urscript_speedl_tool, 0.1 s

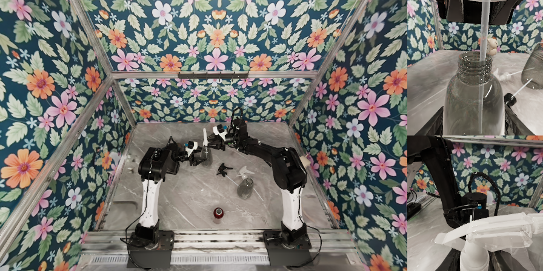R 12 684 516, -99 8 -14, -14 -5 99, 30. L 3 800 521, 99 1 11, 11 -2 -99, 63. Camera 903, 0 77 64, 100 0 0

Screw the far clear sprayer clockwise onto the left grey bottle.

speedl(in_tool([0.005, -0.002, 0.001, 0.00, 0.00, 0.00]), a=5) # right
rq_move(200) # right
speedl(in_tool([0.000, 0.000, 0.000, 0.00, 0.00, 0.00]), a=5) # left
rq_move(107) # left
